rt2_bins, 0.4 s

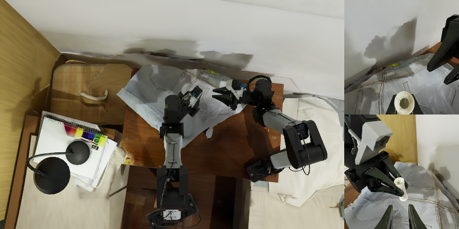R 363 -134 144, 57 81 -15, 79 -59 -17, 23. L 397 -81 123, 33 -86 -39, -94 -35 -1, 18. Camera 208 132 1248, 14 -7 -99, -43 -90 0

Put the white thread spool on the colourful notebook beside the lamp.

0 124 115 120 126 161 110 190 122 170 124 128 130 162 239
